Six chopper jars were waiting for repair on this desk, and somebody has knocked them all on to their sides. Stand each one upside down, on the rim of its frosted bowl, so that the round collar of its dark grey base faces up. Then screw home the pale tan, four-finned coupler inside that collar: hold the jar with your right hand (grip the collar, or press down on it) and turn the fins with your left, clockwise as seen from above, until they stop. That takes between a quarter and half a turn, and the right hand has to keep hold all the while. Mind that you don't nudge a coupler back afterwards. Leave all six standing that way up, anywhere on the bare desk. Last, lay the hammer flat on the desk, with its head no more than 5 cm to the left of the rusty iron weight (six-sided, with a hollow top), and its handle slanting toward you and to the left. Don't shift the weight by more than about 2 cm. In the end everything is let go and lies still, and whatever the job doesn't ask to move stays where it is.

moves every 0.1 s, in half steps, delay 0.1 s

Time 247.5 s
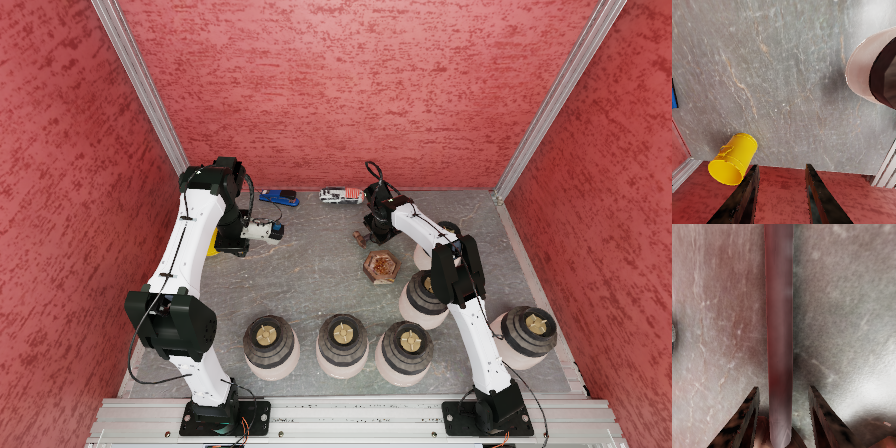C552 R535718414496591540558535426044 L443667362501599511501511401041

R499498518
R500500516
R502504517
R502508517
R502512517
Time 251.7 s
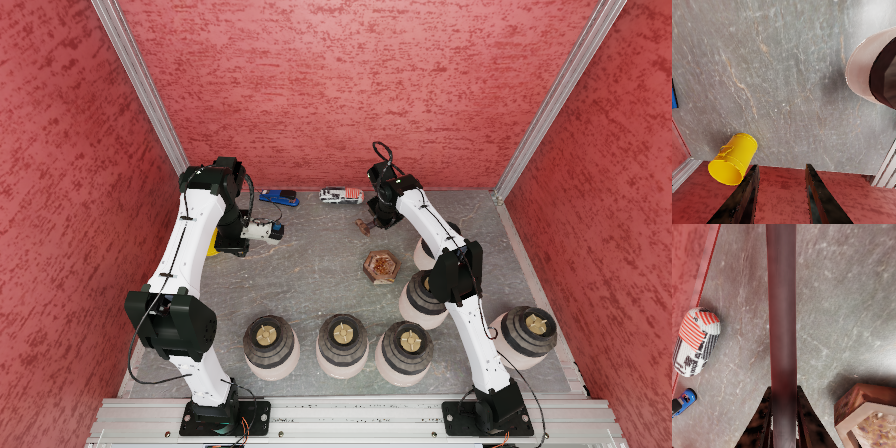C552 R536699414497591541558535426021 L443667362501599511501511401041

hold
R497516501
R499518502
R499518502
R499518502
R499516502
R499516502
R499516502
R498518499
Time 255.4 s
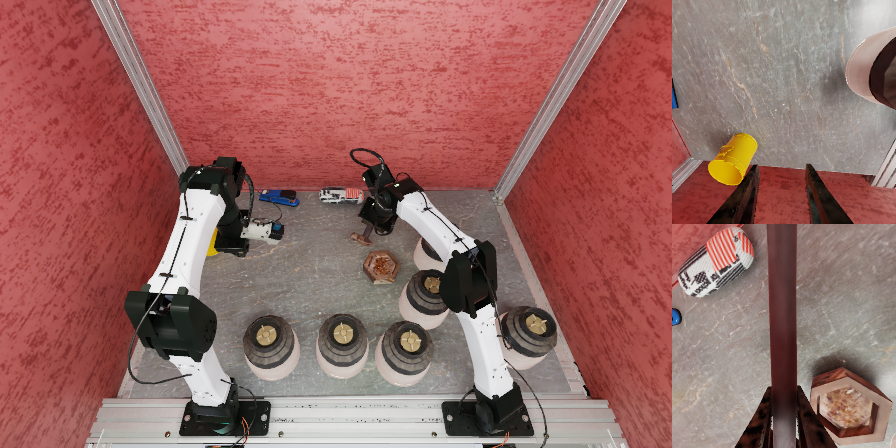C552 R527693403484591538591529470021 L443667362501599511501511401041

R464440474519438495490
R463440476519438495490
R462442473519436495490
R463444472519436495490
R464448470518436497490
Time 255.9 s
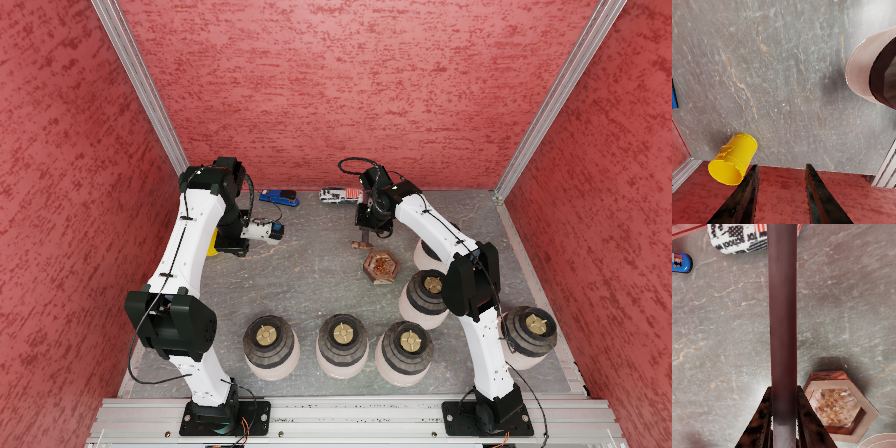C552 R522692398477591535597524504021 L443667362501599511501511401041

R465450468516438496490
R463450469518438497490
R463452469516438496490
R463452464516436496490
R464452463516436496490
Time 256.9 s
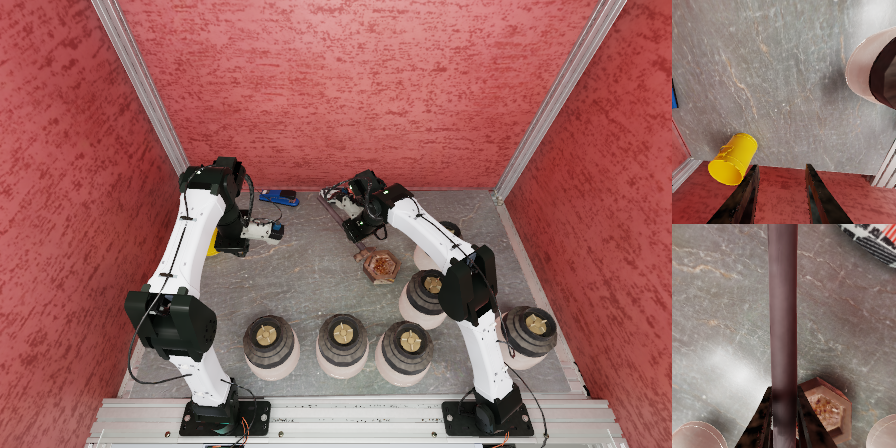C552 R512690389467591524573509567021 L443667362501599511501511401041

R464480458508436493490
R465488457507436492490
R465500461505438491490
R466514459503438490490
R468524456502438489490
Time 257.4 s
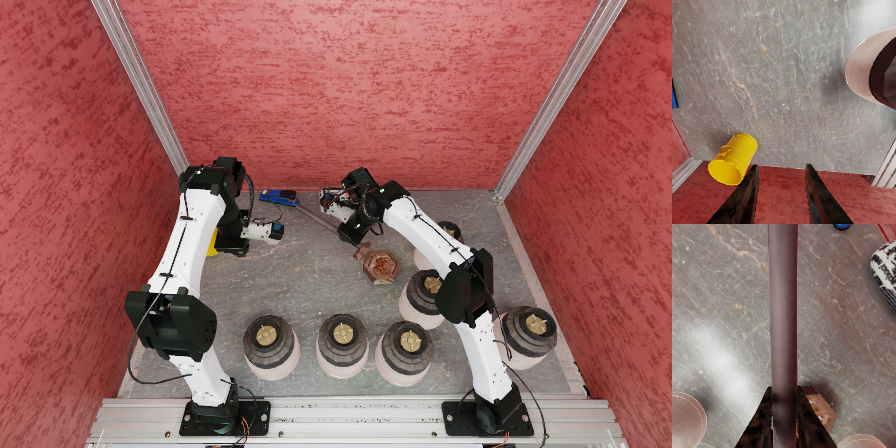C552 R506686384464591520546499589021 L443667362501599511501511401041

R470526452500436488490
R469520454502436489490
R469518454503436490490
R473520452502436489490
R475522451502436489490
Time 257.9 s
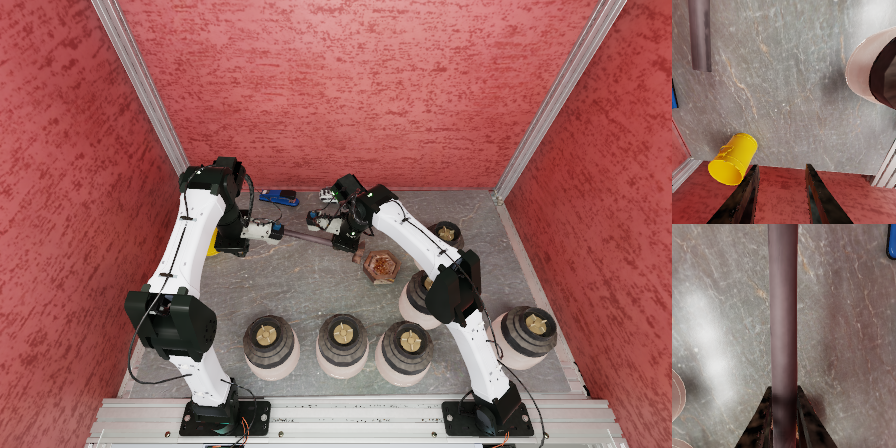C552 R501690379466593512513492599021 L443667362501599511501511401041

R479524453502438489490
R484528451500438488490
R489528452500438488490
R492528454503438488490
R497528454504438486490
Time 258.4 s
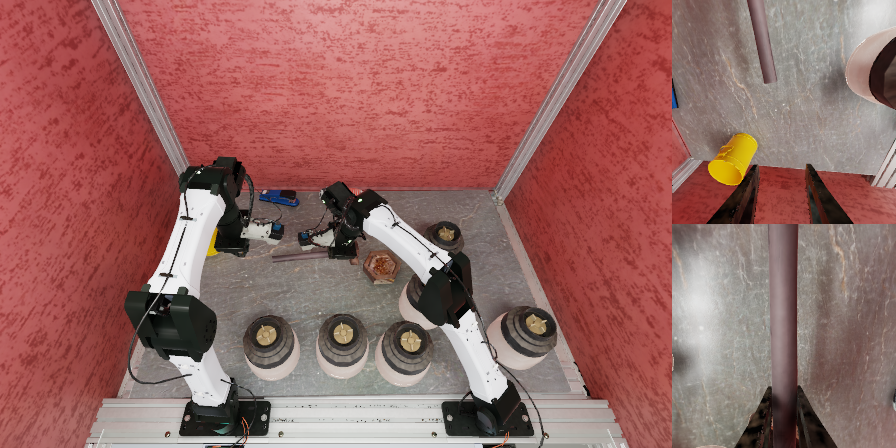C552 R498694374470595506478486597021 L443667362501599511501511401041

R503530455504440486490
R508534454503440483490
R514532460503446483490
R515522467504452486490
R513518473503462488490
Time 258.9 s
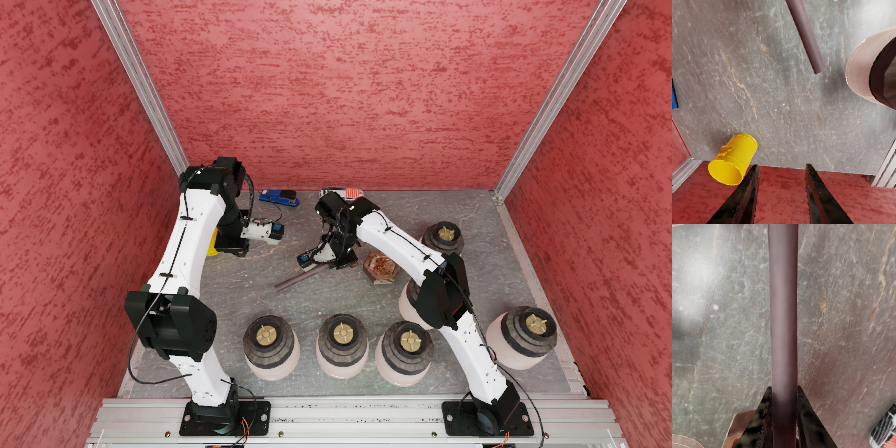C552 R498699369475597502448485584021 L443667362501599511501511401041

R512516475503468490490
R510524478498476492490
R512534479495484493490
R512534484492490493490
R514544485491492492490
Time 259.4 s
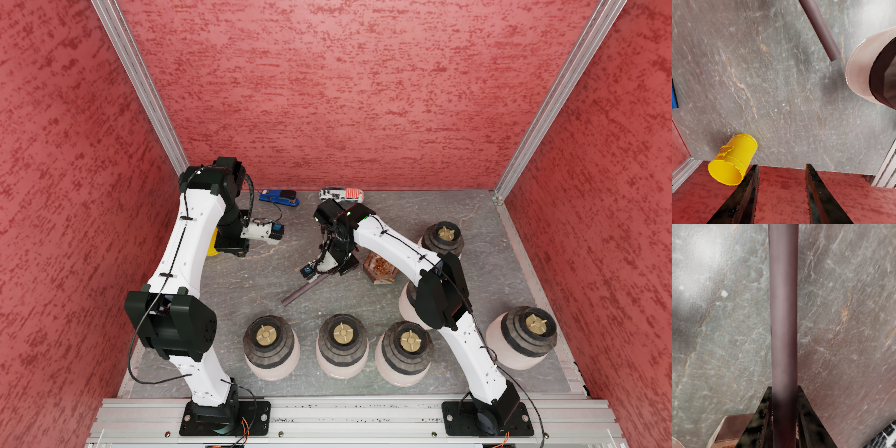C552 R499705367479598500436486575021 L443667362501599511501511401041

R514534485491494492490
R515540483488496493490
R516548481487496490490
R517546480487496490490
R515548479485496489490
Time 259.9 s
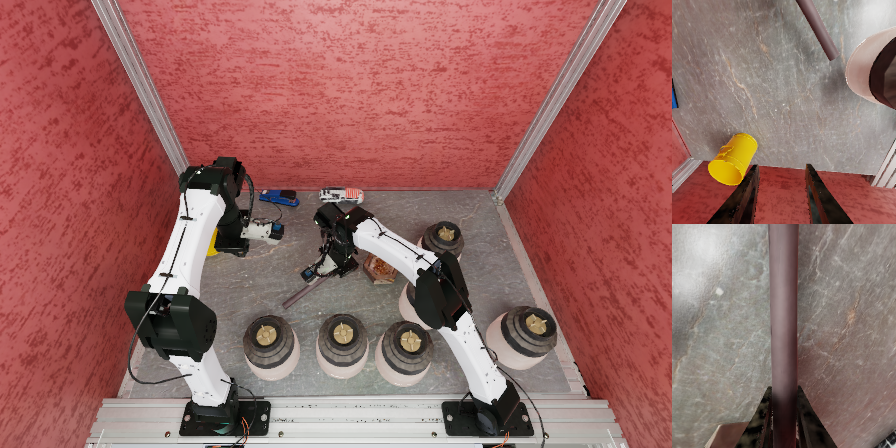C552 R499708368480598500435486574021 L443667362501599511501511401041

R517544480486496492490
R517538480486496492490
R517538480486496492490
R517538480486498492490
R517534480486498492490
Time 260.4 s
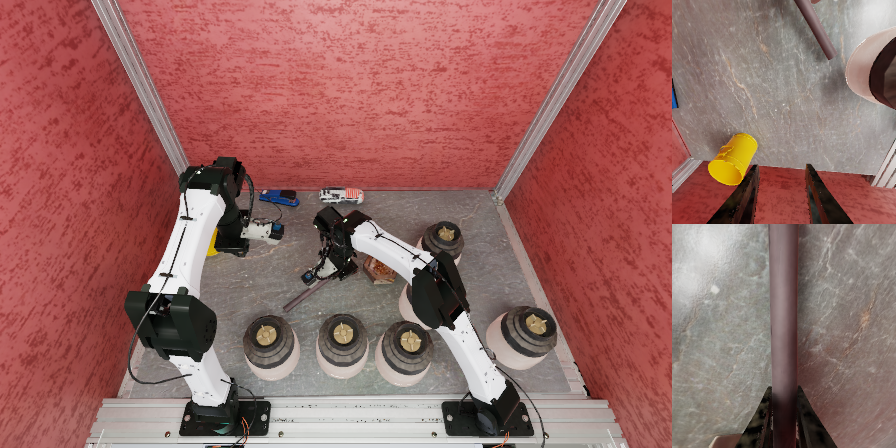C552 R499712368481598499434488574021 L443667362501599511501511401041

R518536478484498491490
R519536479484498491490
R519532479486498492490
R518526481486498492490
R518520481488498493490
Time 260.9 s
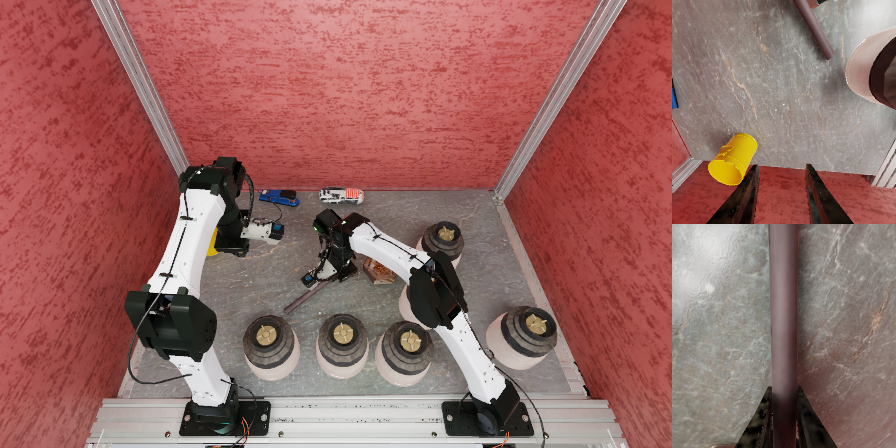C552 R499715367482598498434489574021 L443667362501599511501511401041

R518520481488498493490
R518520481488498493490
R519520479486498492490
R518518478486498492490
R514516480490498494490
R509506484492498498490
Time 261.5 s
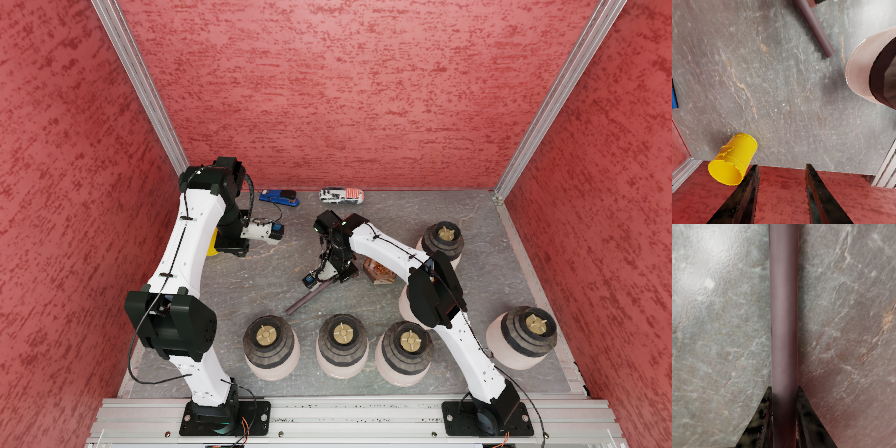C552 R500717367483598496434492574021 L443667362501599511501511401041

R506502490
R505500491
R505500491
R505500491
R505500491
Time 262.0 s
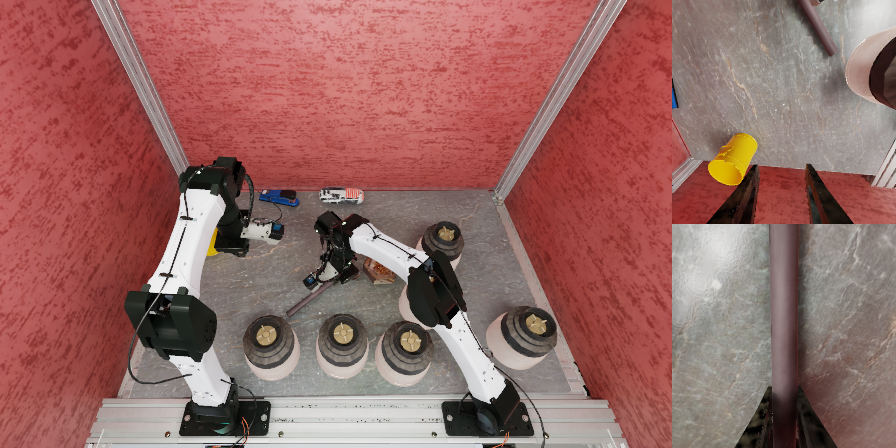C552 R500717366483598494433493574021 L443667362501599511501511401041

R504500493
R504500493
R503500495
R503500495
hold
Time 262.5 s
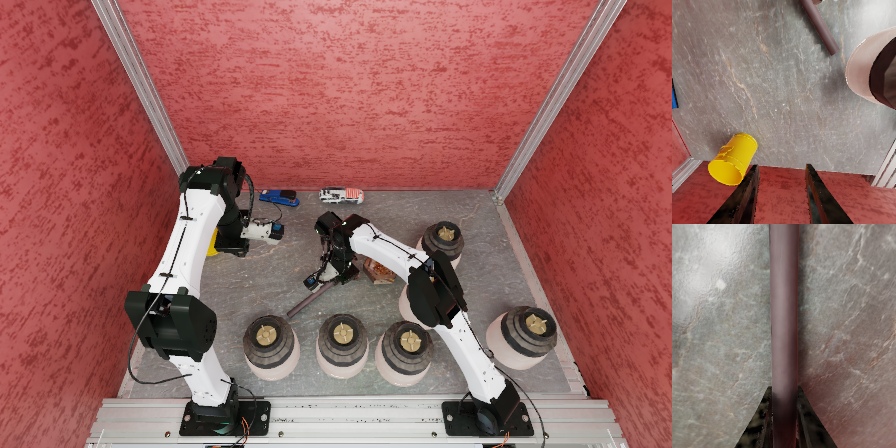C552 R501717366483598494433493574021 L443667362501599511501511401041

hold
R501504498498502499514
R501506498
R501508498498500499507
R495508504502500501495
R494508506502500501507
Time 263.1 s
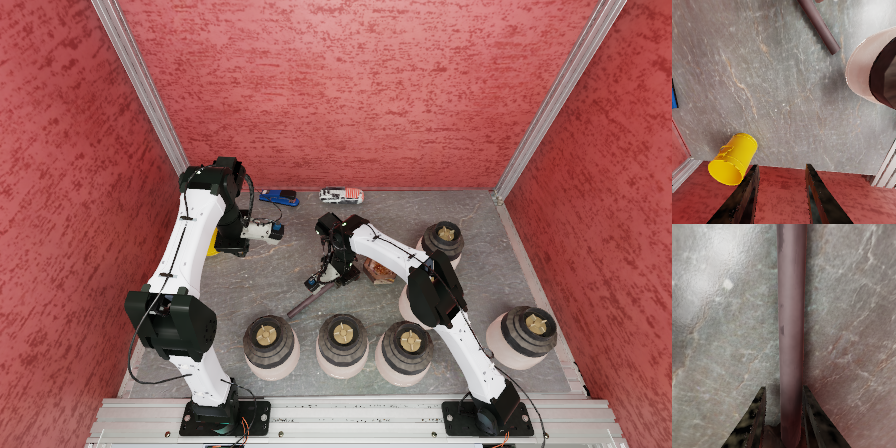C552 R501718365485599492432495574030 L443667362501599511501511401041

R494506506502500501510
R493504508503502502507
R491504511
R490504513
R490500513505502503500
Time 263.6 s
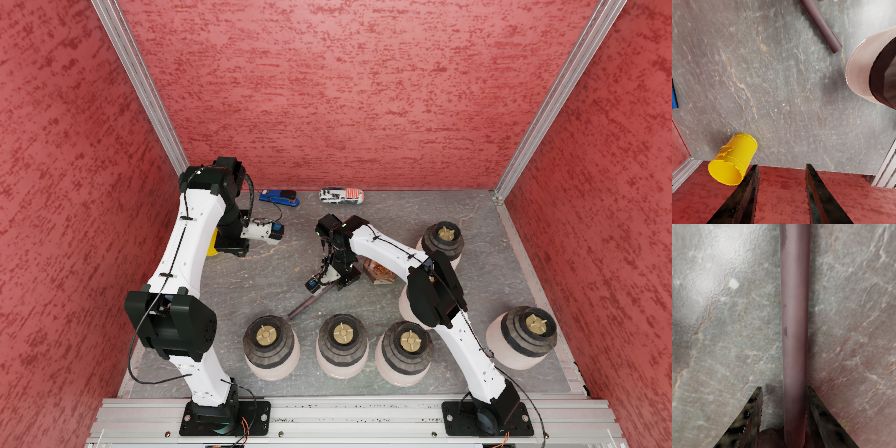C552 R502719364486599491432497574038 L443667362501599511501511401041

R490480513508500507506
R491460511509500508506
R495424509513500510520
R496390502518500513517
R502360497520500514530
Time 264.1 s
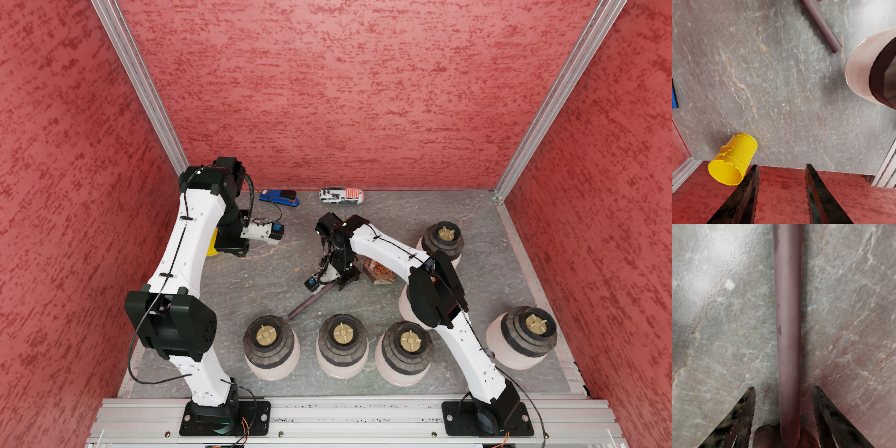C552 R501716365484598493433494574055 L443667362501599511501511401041

R507348488519500511521
R511356481516500509521
R510364478513500505511
R510406483510500503506
R509442489507500500500
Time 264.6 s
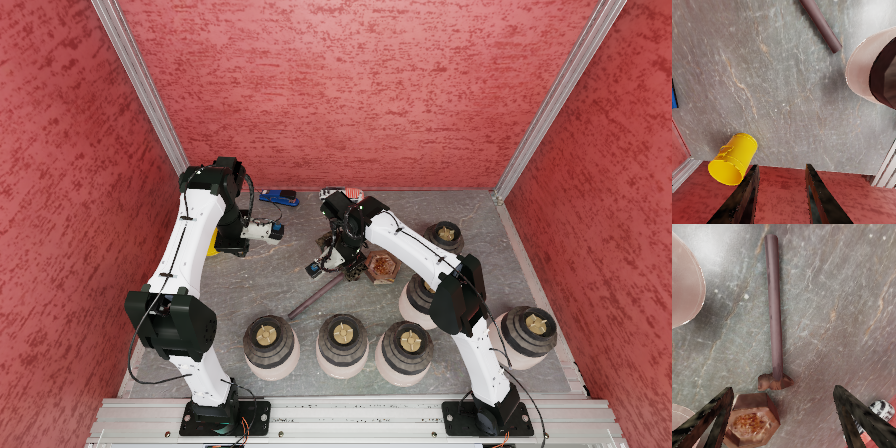C552 R502690363475597503434480572090 L443667362501599511501511401041

R511474493
R505486499
R503486502
R501484503
R500486504
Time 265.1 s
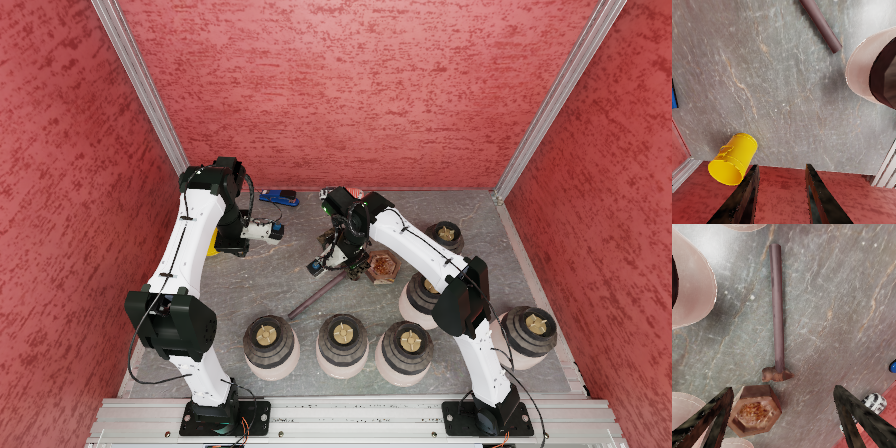C552 R503687362476597503433481572090 L443667362501599511501511401041

R498486503
R499490502
R499492502
R500494500
R500494500
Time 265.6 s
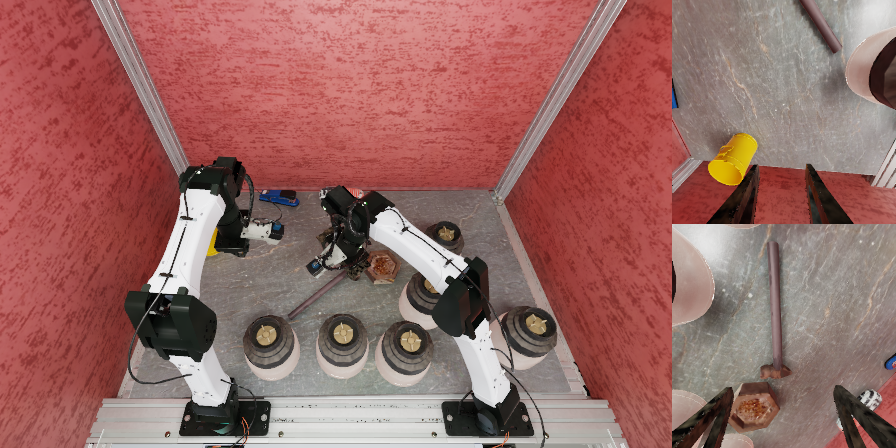C552 R503686362476597505433480572090 L443667362501599511501511401041

R500496500
hold
hold
hold
hold
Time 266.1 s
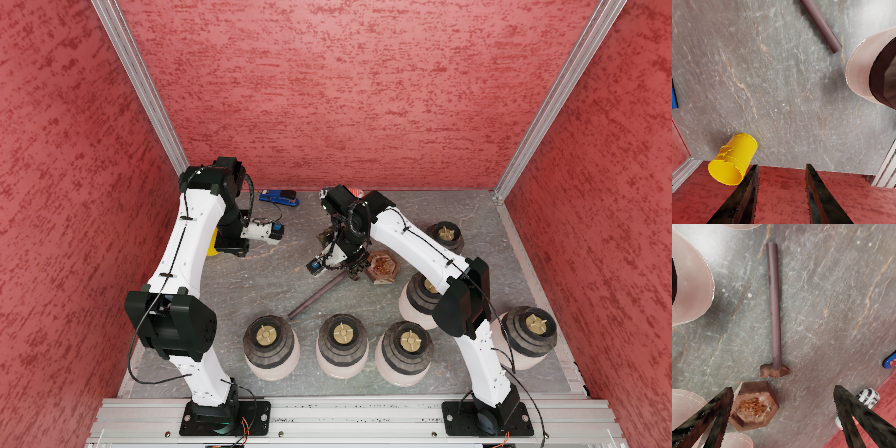C552 R503685362476597505433479572090 L443667362501599511501511401041

hold
hold
hold
hold
hold
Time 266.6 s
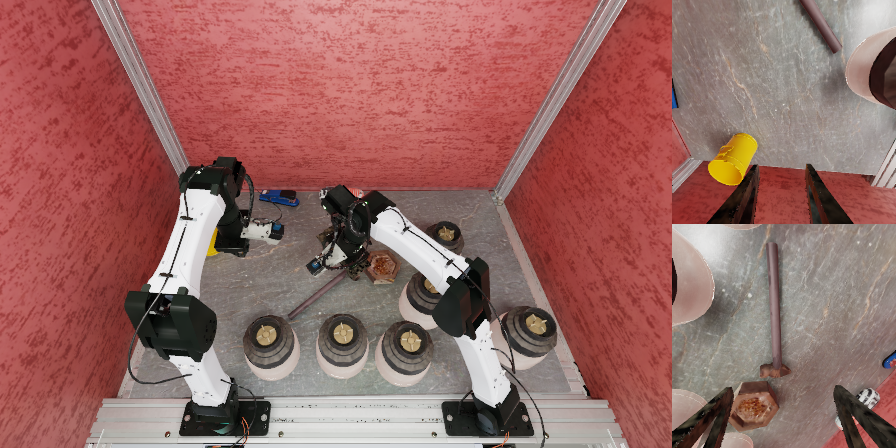C552 R503685362476597505433479572090 L443667362501599511501511401041

hold
hold
hold
hold
hold
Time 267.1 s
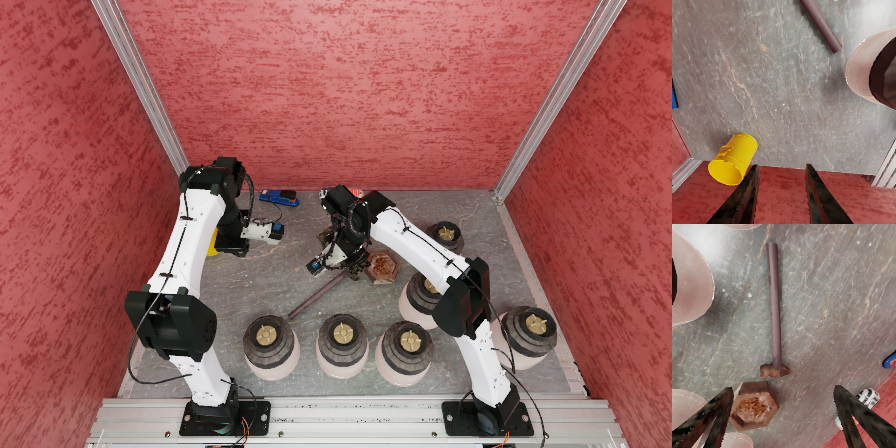C552 R503685362476597505433479572090 L443667362501599511501511401041

done
